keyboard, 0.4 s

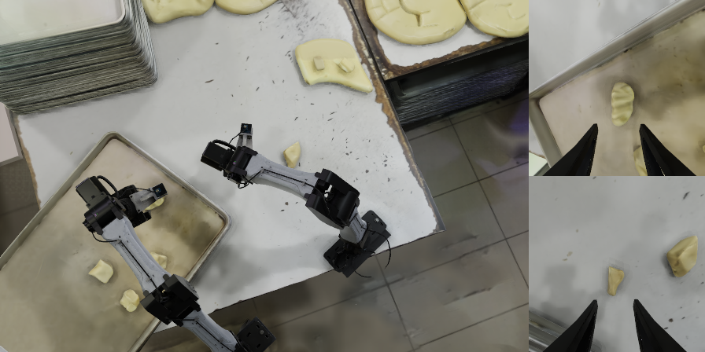R -52 1381 332, 4 95 30, 99 0 -11, 49. L -333 1336 212, 19 93 32, 47 20 -86, 55. Camera 1459, 0 98 21, 100 0 0

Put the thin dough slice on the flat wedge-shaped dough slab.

-
